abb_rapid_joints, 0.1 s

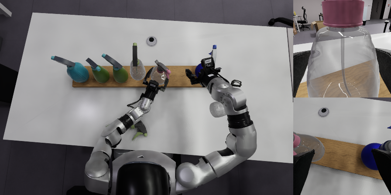R joints -74 -75 52 12 107 59 -12, 390 -200 212, 70 24 -67, 24 -97 -9, 72. L joints -39 3 -57 37 -34 -19 27, 410 -65 107, 92 -39 4, -39 -92 0, 71. Camera 140 -20 859, 20 2 -98, 1 -100 -2
T_ROB_R: MoveAbsJ [-74.2,-75.5,52.4,11.9,106.7,58.9,-12.0], vmax, fine, tool0;
T_ROB_R: g_MoveTo 71.7;
T_ROB_L: MoveAbsJ [-38.7,2.6,-56.8,37.2,-34.0,-19.0,27.2], vmax, fine, tool0;
T_ROB_L: g_MoveTo 71.2;

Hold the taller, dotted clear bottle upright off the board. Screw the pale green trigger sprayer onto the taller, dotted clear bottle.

T_ROB_R: g_MoveTo 72.9;
T_ROB_L: MoveAbsJ [-38.6,2.7,-56.9,36.7,-34.1,-18.7,26.9], vmax, fine, tool0;
T_ROB_L: g_MoveTo 33.2;
